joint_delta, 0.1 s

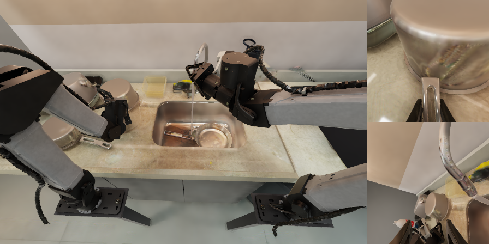R joints 45 84 47 28 9 64, 344 -4 424, 80 58 -15, 16 -44 -88, 45. L joints -13 98 22 37 -35 -23, 349 332 197, 74 42 -53, 48 -88 -4, 22. Camera -83 1 712, 61 4 -79, 4 -100 -2

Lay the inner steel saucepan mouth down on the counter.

R498484518469504499499 L495520480508477479540
